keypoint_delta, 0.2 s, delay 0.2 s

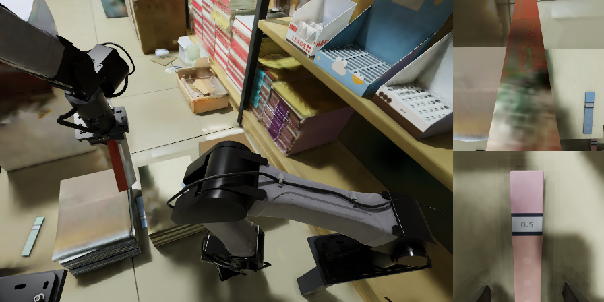R 72 739 183, -7 98 17, 93 1 37, 61. L -252 432 384, -11 96 27, 94 1 35, 23. Camera 761, 6 76 65, 100 -8 0

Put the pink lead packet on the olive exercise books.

R500505502496500495504500498 L502511504478498495522499511
